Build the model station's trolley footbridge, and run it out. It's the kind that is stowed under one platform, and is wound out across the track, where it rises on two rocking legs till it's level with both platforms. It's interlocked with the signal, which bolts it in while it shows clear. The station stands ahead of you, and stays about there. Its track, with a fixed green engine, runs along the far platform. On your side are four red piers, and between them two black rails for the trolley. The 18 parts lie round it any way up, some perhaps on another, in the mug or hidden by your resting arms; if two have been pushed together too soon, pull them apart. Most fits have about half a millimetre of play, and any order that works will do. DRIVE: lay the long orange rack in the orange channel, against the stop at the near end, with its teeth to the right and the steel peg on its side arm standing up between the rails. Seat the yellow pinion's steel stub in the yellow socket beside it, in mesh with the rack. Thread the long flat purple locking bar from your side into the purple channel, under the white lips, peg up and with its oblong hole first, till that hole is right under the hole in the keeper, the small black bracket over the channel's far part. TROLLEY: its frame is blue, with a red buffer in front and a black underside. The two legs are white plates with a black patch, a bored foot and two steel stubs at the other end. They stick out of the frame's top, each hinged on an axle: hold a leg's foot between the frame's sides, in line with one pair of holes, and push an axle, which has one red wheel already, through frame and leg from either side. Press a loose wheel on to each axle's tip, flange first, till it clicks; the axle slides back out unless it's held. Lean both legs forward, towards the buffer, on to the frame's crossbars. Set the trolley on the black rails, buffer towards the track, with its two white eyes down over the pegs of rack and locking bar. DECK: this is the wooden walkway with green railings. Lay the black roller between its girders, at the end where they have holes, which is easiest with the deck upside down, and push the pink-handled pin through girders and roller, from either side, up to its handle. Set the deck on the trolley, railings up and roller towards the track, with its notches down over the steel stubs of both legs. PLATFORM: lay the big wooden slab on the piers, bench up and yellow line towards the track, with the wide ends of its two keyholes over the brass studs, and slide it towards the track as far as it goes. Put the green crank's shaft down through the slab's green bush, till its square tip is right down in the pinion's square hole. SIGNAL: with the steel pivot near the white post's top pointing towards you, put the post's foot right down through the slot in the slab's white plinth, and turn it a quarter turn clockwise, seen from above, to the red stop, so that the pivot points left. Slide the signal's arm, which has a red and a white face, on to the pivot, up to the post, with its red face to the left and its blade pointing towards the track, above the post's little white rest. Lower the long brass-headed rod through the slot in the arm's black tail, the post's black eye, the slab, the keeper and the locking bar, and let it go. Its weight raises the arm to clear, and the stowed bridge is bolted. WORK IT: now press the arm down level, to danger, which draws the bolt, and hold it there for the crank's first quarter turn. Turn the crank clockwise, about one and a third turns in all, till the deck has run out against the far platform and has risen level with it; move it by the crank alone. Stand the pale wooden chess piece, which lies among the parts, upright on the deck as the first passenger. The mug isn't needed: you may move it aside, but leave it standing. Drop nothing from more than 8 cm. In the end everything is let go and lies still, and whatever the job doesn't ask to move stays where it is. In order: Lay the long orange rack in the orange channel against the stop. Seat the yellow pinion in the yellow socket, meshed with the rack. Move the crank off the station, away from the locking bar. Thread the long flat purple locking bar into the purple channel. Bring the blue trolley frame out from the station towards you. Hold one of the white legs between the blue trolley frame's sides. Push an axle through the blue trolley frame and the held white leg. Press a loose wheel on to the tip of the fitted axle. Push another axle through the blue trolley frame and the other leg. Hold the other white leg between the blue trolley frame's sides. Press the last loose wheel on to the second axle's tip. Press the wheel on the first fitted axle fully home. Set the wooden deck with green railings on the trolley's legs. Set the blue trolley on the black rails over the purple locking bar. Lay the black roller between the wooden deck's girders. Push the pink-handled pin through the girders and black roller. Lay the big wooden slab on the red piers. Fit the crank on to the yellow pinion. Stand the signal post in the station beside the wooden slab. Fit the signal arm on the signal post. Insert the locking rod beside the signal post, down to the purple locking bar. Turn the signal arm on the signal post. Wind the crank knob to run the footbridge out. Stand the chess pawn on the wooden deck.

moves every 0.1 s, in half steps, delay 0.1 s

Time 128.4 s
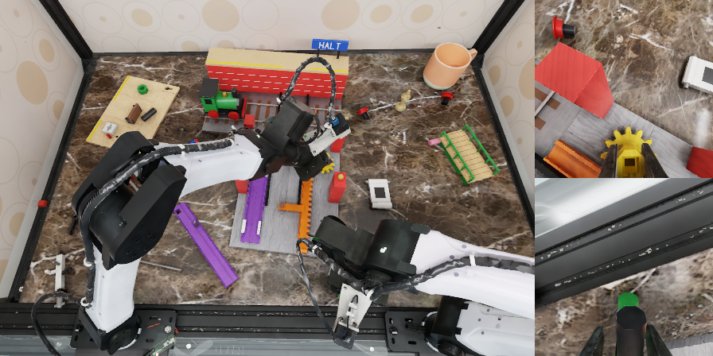C564 R536667271498600493407500536035 L531663344565571528540499408020

R496514498
R497510500
R496506501
R497506500
R499506498
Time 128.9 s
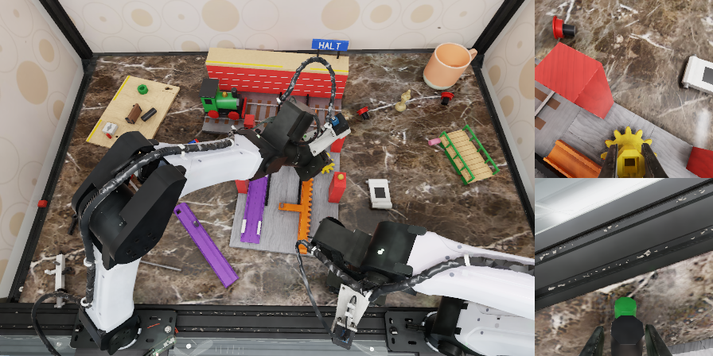C564 R536668271497600494407500536035 L531663344565571528540499408020

R499504498
R500504497
R502504499
R502504499
R502504499
R500504500
R500504500
R500504500
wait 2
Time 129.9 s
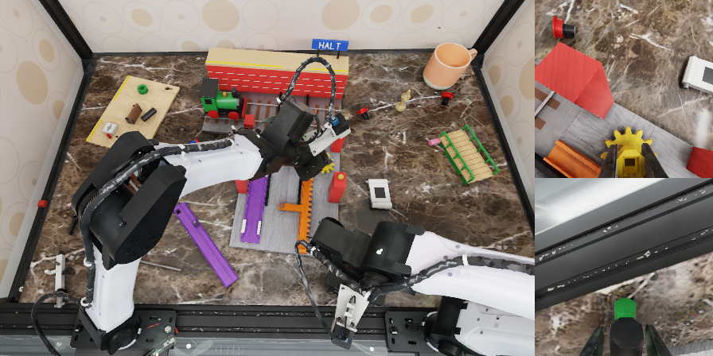C564 R536668271498600493407500536035 L531663344565571528540499408020

hold
hold
R498500501498502501464
R498500501500502503464
R499500498501500502482
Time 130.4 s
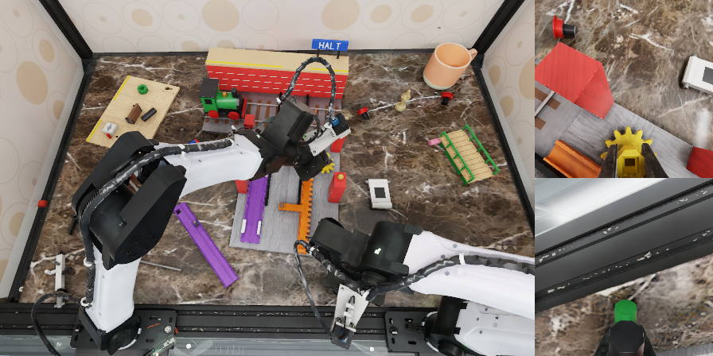C564 R536669271498600493407501536018 L531663344565571528540499408020

R499500498500500500482
R499500498500500500482
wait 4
R500490500 L500500500500500500514
R500480500 L500502500500500500512
R500462503501502502490 L495494497500500500511
R500442506501504502490 L488488495
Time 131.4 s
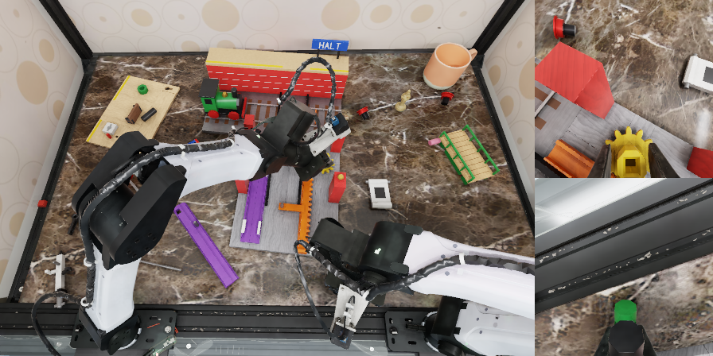C564 R536668270499600492407502537018 L531664343565571528540500408031

R502442517501516502490 L475470490
R507452523500526500490 L468446488
R518472532500540497490 L461422486499498496500
R520482535499546496490 L461404486498496494500
R517484541500550497490 L450410482489486496508
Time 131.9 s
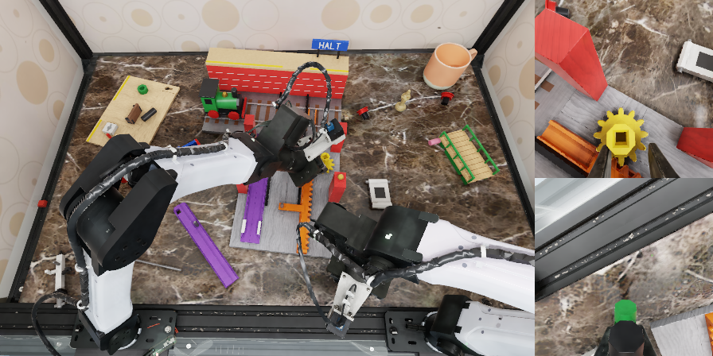C564 R537662275497600493415501553018 L527661339563573527541498409031

R515486545502552499490 L437428476479476500508
R517488547502552499490 L425448465470468502510
R518488545502552499490 L419460462464462505506
R519488547502552499490 L416462459464460505508
R518488548504552499490 L415462457464458505505
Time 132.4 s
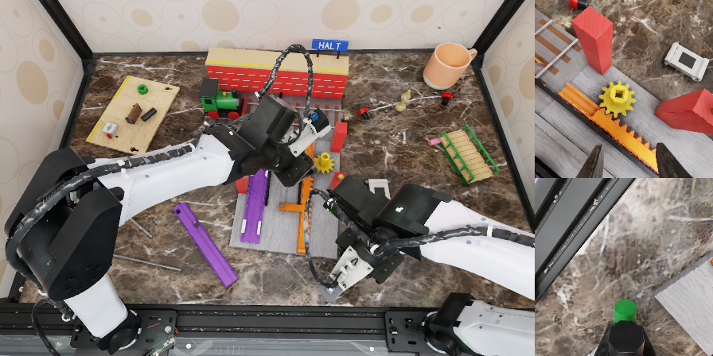C564 R541661283496600494438502578018 L516652333557578525555486418046

R522488547504552499490 L413464454466456506507
R524488548504552499490 L411464453466454506505
R525488550504552499490 L409468450466452506505
R526488551506552498490 L407472448465452509500
R528490550506552498490 L406474444465452509500
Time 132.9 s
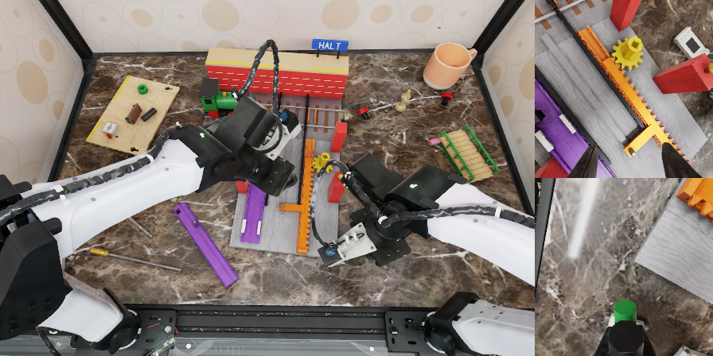C564 R546661290495600494468504595018 L502648324547585523575474439055

R530490550506552498490 L405476442467452510500
R532488552507554499490 L404482438468450509500
R533488551509554498490 L404484438469450511500
R536488551509552498490 L413496446469450511500
R538488549507552496490 L421504455471450512500
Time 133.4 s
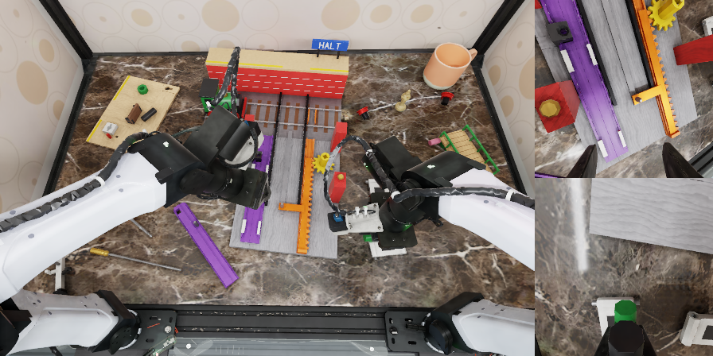C564 R553661297494600496502504600018 L488645313537591518589470466055

R542490548507552496490 L429518461469448513500
R542488548507552496490 L436524466472448514500
R545488546507554496490 L438524469475448514500
R546488544507554496490 L440522470478446514500
R548488543507552496490 L438518472478446514500
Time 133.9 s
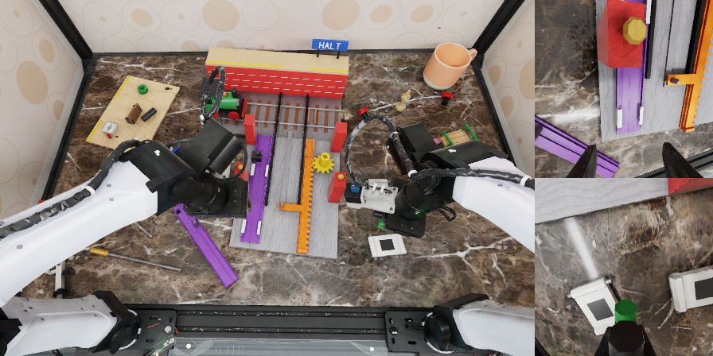C564 R561661303494600498536505593018 L479652307525596511597476498055

R551490540507552496490 L438516472479446516500
R553490539507552496490 L438516472482446516500
R554488538507552496490 L438516469482446519500
R556488537506552495490 L437516467482446519500
R556488537508552493490 L436514466483444520500
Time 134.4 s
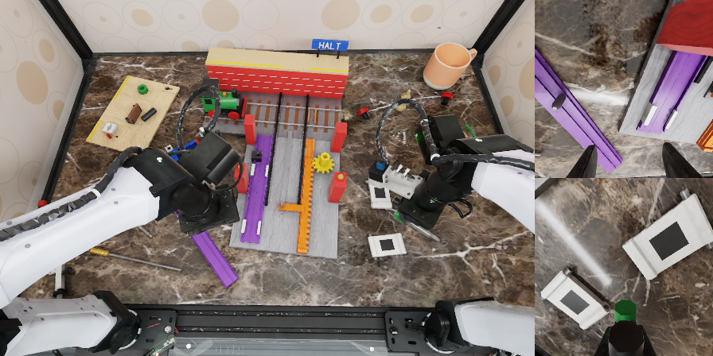C564 R571661307494600499566505575018 L472657303513599506594485529055

R557488532508554493490 L434516464484446522500
R560490530508554493490 L434514464484446522500
R563488527506554495490 L443508468487454519500
R563488527506554495490 L450502472490462516500
R565488526508552493490 L460496479495474512500
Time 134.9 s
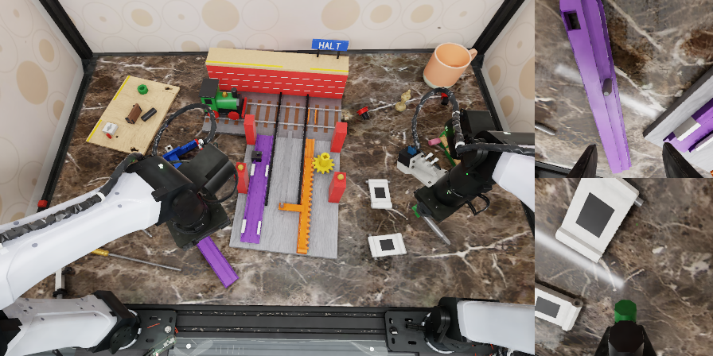C564 R581661310495600501588504548018 L464661298503600501584497555055

R565488523508552493490 L468492485495484510500
R567490519506552492490 L474488488497490505500
R567490516506552492490 L475488490497492505500
R550488518506536492490 L477488488497494505500
R546490516506534492490 L477488488497494505500
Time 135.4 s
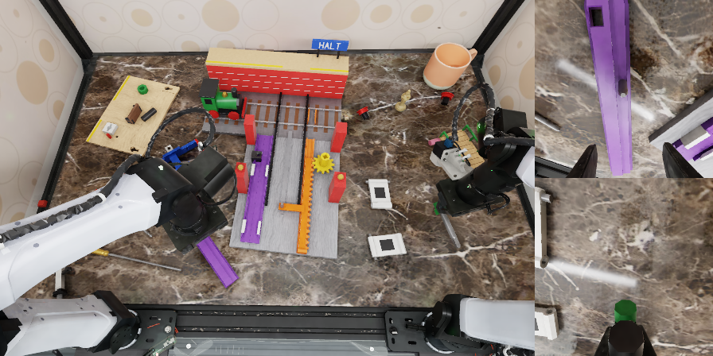C564 R592661310496600502599504517018 L463662297501600500581499559055

R543490516508530493490 L477488488497496505500
R544492514506530495490 L477488488497496505500
R539498514505522493490 L477488488497496505500
R529504515505514493490 L477488488497496505500
R522506516506510492490 L477488488497496505500
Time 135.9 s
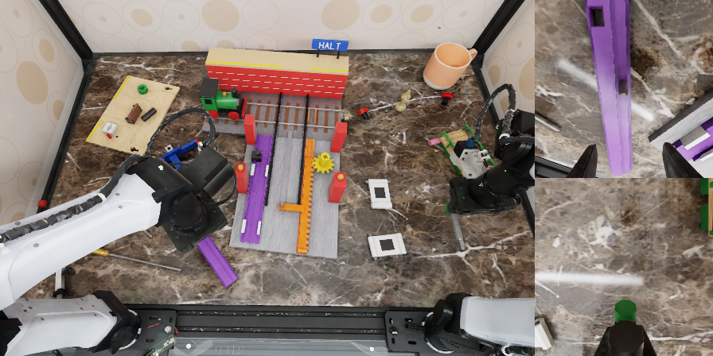C564 R597662310496600503600503502018 L463662297501600500581499559055

R522506513506508492490 L477488488497496505500
R518512508505506493490 L480490489497496505500
R517516504502504493490 L485494492
R514514504500502494490 L492498494
R512508505500502494490 L496498498
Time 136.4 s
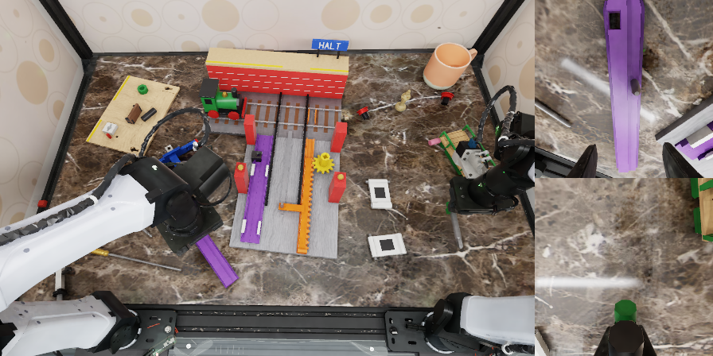C564 R598665311497600504600503499018 L461661296499600499580501560055

R514502507502502493490
R514500504502502493490
R513498502502502493490
R513498502502500493490
R513498502
R511498501
R511498501
R511498501
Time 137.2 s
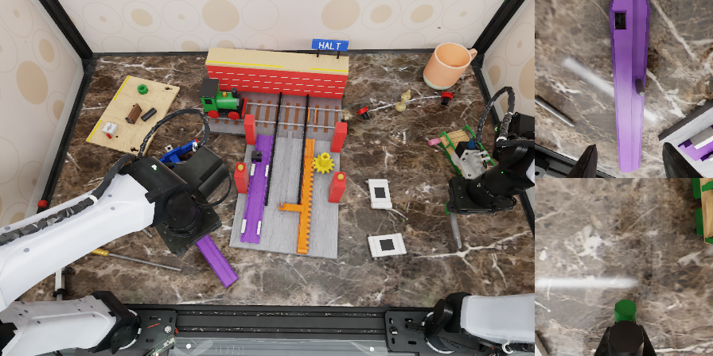C564 R598665311497600504600503498018 L460661296499600499579502561055

R513498502
R513498502
R510498502
R508498501
R508498501
R508498501
R508498501
R508498501
R507498502
R507496502
